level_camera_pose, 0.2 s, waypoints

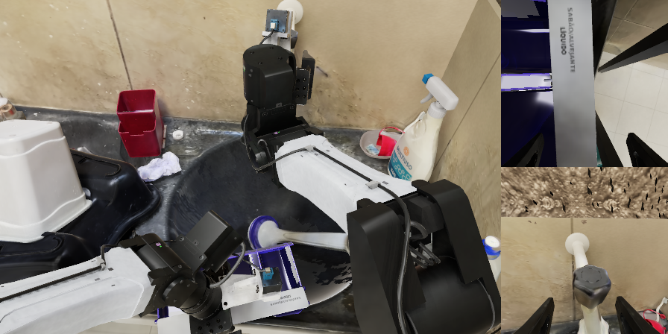R 59 382 573, 22 5 97, 97 -3 -22, 65. L -30 653 225, 38 92 4, 18 -4 -98, 84. Camera 691, 0 76 65, 100 0 0
R515596393522505597597497478065 L493663306538592504518496402084

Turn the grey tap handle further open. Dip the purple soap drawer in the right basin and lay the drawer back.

R515591396520502598598499480065 L493664308538592508522500402083
